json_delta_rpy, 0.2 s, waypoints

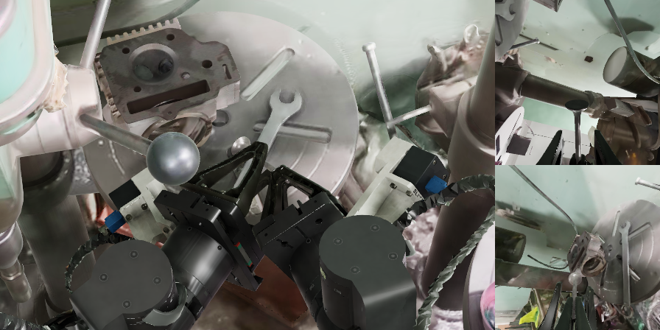R 325 -122 631, 92 31 -25, -8 -48 -87, 4. L 345 -104 621, 83 -55 4, 19 35 92, 32. Camera -115 -89 1386, 52 0 -86, -2 -100 -1

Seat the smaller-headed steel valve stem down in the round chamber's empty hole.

{"right": {"position": {"x": 0.1, "y": 0.1, "z": -1.8}, "rotation": {"roll": -0.2, "pitch": 0.3, "yaw": 0.1}, "grip": 0.00}, "left": {"position": {"x": 1.0, "y": 0.0, "z": -1.3}, "rotation": {"roll": -0.5, "pitch": -0.1, "yaw": 0.0}, "grip": 0.00}}
